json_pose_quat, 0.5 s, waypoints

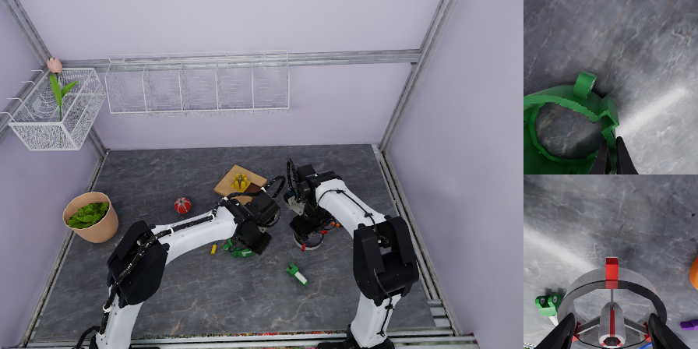R 319 -209 76, 0 0 -100, 57 -82 0, 68. L 304 -51 42, 20 -16 -97, -62 -79 1, 8. Camera -106 -60 888, 63 -1 -78, -2 -100 -1
{"right": {"position": [0.319, -0.209, 0.076], "rotation": [0.001, -0.955, -0.297, 0.000], "gripper": 0.068}, "left": {"position": [0.304, -0.051, 0.042], "rotation": [0.044, 0.937, -0.325, 0.120], "gripper": 0.008}}

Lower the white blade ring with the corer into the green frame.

{"right": {"gripper": 0.076}, "left": {"position": [0.303, -0.049, 0.053], "rotation": [0.045, 0.937, -0.324, 0.122], "gripper": 0.026}}
